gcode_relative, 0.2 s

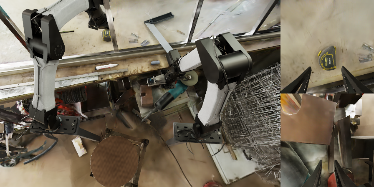R 266 -160 48, 4 37 -93, 96 26 14, 32. L 508 158 196, 29 0 -96, -7 -100 -2, 75. Camera -101 -67 823, 37 2 -93, 6 -100 0

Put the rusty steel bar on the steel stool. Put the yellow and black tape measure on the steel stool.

T1 G91 G1 X1.4 Y2.6 Z-8.7 A0.0 B0.1 C-0.1 S31.9
T2 G91 G1 X0.8 Y-1.7 Z-13.9 A0.1 B-0.2 C-0.4 S76.0
